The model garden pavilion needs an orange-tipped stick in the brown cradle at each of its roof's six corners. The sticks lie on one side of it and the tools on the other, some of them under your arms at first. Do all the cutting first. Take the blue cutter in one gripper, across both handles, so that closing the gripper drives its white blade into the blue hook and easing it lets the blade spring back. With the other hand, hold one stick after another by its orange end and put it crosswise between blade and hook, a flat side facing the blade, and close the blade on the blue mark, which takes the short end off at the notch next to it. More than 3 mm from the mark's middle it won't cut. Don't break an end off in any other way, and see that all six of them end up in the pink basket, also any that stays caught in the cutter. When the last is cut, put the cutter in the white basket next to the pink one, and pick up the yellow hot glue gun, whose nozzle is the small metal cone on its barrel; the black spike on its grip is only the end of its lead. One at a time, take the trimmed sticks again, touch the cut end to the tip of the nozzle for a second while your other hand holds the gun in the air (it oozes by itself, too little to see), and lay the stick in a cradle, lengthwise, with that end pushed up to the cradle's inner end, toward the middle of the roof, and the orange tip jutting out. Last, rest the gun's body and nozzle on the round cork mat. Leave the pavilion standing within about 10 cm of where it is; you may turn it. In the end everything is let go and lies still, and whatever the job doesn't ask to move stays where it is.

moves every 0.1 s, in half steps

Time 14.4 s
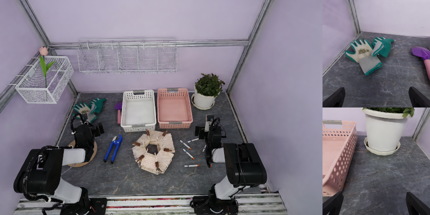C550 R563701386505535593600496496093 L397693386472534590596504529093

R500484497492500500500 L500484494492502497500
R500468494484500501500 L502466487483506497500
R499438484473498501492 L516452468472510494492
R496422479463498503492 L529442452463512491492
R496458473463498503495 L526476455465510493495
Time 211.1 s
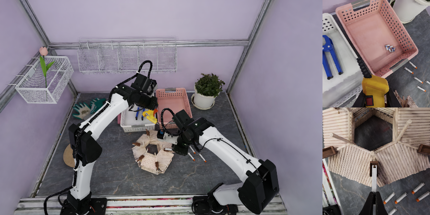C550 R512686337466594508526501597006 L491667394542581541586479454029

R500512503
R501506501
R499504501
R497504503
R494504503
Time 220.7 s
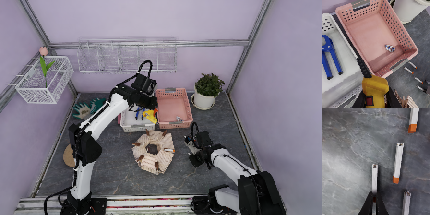C550 R542719339482595527584501554007 L491667394542581541586479454029

R500500500501500501493
R500500500501500501495
R500500500501500501495
R500500500500500500495
hold
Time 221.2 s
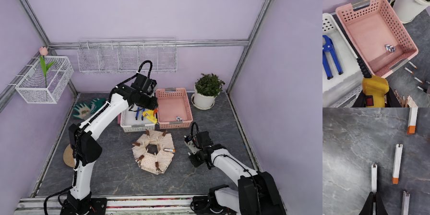C550 R542719339482594528584501554006 L491667394542581541586479454029

hold
R503482497
R506464494 L501500499
R509440494 L503500497
R507426493500498500495 L504500496
R506420492501496501495 L504500496500502500490
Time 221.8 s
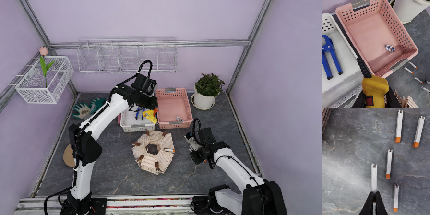C550 R542709341481593532585499553006 L491667394542581541586479454029

R503420486501492501495 L506500494
R502426484501490501495 L507500496
R497424489503488500495 L509500494
R494424491503486500495 L510498493500504500490
R490420496506486500495 L511498492
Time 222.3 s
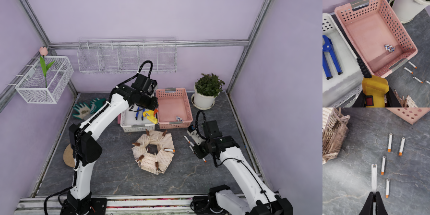C550 R541692342477590538582497557006 L492666394542581541586479453029

R479422498507486501495 L511498492
R466424500508486500495 L513500490
R456428501508486500495 L513500490
R442446507508488500495 L513500490500504500490
R435464514508494500495 L511500492
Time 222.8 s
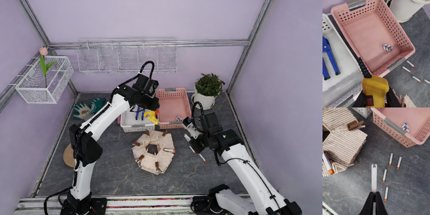C550 R532677344470585543576494565006 L494666392543581541585479452029

R432480516509496497495 L510500493
R431486526513500499495 L509500494
R433486535517504500495 L509500494
R437488539517506503495 L509500494
R457488536517506503495 L506500494500502500490
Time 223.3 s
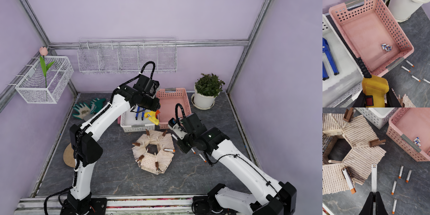C550 R518677345468584543571491570006 L495666392543581540585479451029

R463482536514508503495 L506500494
R467480532513508502495 L504500496
R466482528510506501495 L506500494
R470484527508506500495 L506500494
R476484524507506501495 L506500494
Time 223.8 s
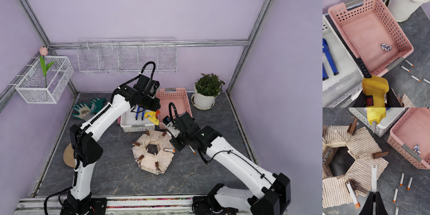C550 R512676348467583546571490569006 L495666391543581540585479451029

R483486522507506501495 L504500496
R484486518507504501495
R483486517507504499495
R479486518507504499495
R480486520506504500495
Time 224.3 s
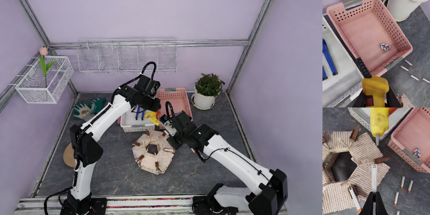C550 R509675349467582547572489569006 L495666391543581540584479451029

R487490518506504500495
R493490516506504500495
R494490514506504500495
R494490514506504500495
R494490514506504500495
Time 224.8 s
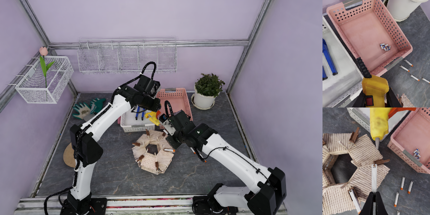C550 R508675350467582547572489568006 L495666391543581540584479451029

R494492511506504500495
R496496507
R499498504
hold
hold
